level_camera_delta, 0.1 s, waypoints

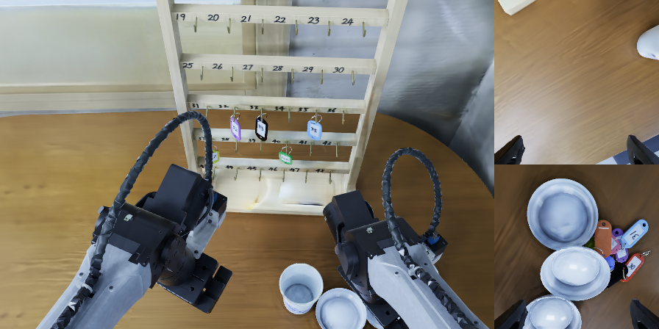R 201 873 279, 32 95 7, 54 -12 -83, 93. L -98 802 291, 11 98 17, 86 -1 -50, 93. Camera 947, -1 86 51, 100 2 0

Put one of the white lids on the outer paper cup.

R501501500500500498501 L500501500500500500501
